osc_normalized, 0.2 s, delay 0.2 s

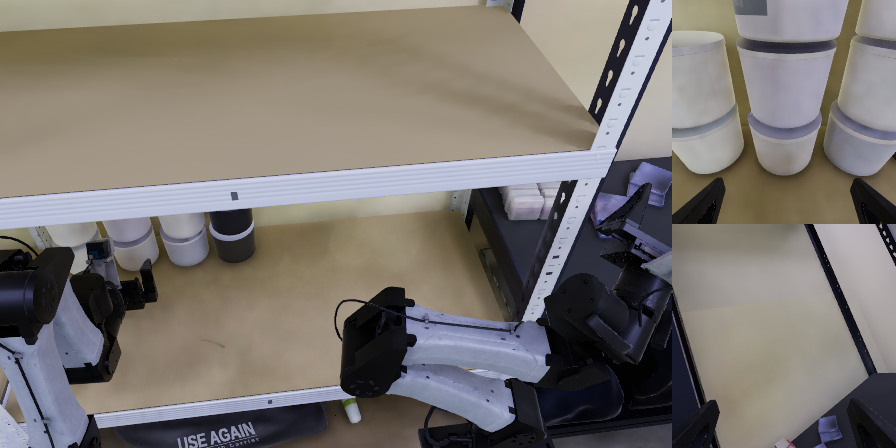R 93 -502 409, 65 -58 49, -47 -82 -34, 95. L 391 296 80, 98 -1 -20, -1 -100 0, 94. Camera -346 -19 880, 71 -9 -70, -13 -99 0

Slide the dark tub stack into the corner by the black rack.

[0.005, 0.105, 0.029, -0.089, -0.102, 0.036, -1.00, 0.000, -0.002, 0.000, 0.000, 0.000, 0.000, -1.00]
